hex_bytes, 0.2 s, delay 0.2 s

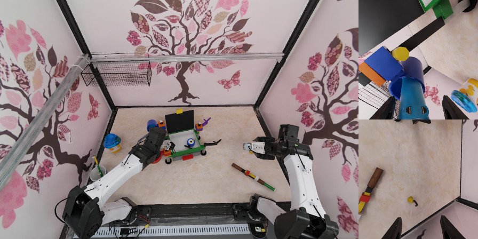R 381 683 389, -20 81 55, 8 -55 83, 54. L -150 670 460, -20 50 85, -41 74 -53, 62. Camera 888, -1 77 64, 100 1 0

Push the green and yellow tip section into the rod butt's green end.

8008008008008008006B280580580080B7FE7FC57B
